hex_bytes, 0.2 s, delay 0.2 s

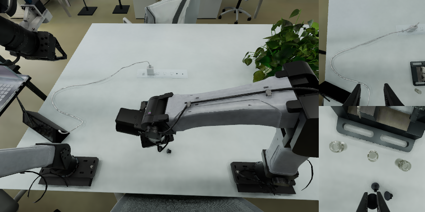R -18 495 187, -3 97 22, 98 -2 21, 15. L -326 264 373, 4 82 57, 99 2 -10, 37. Camera 563, -1 83 56, 100 1 0

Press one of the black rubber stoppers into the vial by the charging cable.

8018297C886589D71AE8278792F8827CE87683A9D1
